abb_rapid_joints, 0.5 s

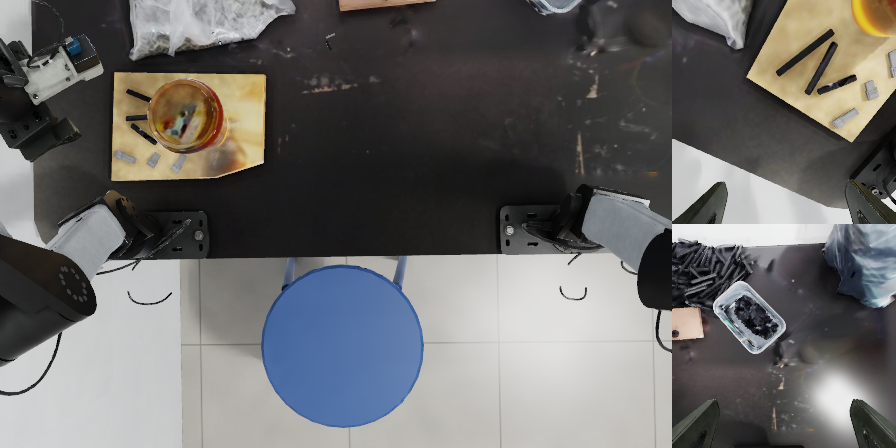R joints -13 76 98 -84 -6 -12, 272 -356 302, 48 -1 -88, 0 -100 1, 92. L joints 29 70 55 -75 7 88, 168 381 112, 5 -11 -99, -86 -51 1, 83. Camera 6 -18 874, 1 5 -100, -2 -100 -5
T_ROB_R: MoveAbsJ [-13.3,76.3,97.7,-83.7,-5.7,-11.5], vmax, fine, tool0;
T_ROB_R: g_MoveTo 92.2;
T_ROB_L: MoveAbsJ [29.2,70.1,54.5,-74.8,7.0,88.4], vmax, fine, tool0;
T_ROB_L: g_MoveTo 83.3;

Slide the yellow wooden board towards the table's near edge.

T_ROB_L: MoveAbsJ [29.6,70.9,50.5,-70.8,5.3,94.9], vmax, fine, tool0;
T_ROB_L: g_MoveTo 82.8;
